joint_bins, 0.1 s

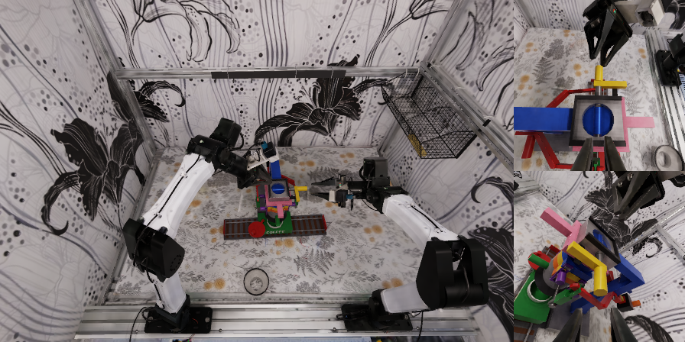R joints 3 84 57 -14 -73 -86, 323 -130 257, 18 96 -20, 70 2 71, 28. L joints -23 102 110 -68 46 47, 318 26 317, 3 -78 -62, -100 -6 3, 12. Camera -129 58 897, 64 0 -77, -1 -100 -1

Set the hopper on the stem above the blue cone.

127 129 130 123 127 124 83 128 128 128 128 128 128 33
